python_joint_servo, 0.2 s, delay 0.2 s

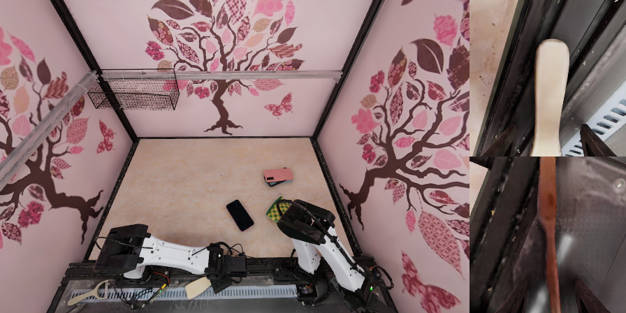R joints -134 60 22 -43 -22 -64, -61 -462 16, 17 -36 -92, -92 -38 -2, 46. L joints -92 100 60 -50 1 -27, -13 13 20, 0 1 -100, -91 -42 0, 62. Camera -130 -45 877, 64 -2 -77, -2 -100 0
right.servo_j([-2.330, 1.046, 0.392, -0.756, -0.379, -1.117])
right.gripper.move(0.046)
left.servo_j([-1.600, 1.746, 1.050, -0.874, 0.012, -0.474])
left.gripper.move(0.062)

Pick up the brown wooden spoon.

right.servo_j([-2.331, 1.047, 0.387, -0.736, -0.384, -1.119])
left.servo_j([-1.600, 1.757, 1.046, -0.859, 0.012, -0.474])
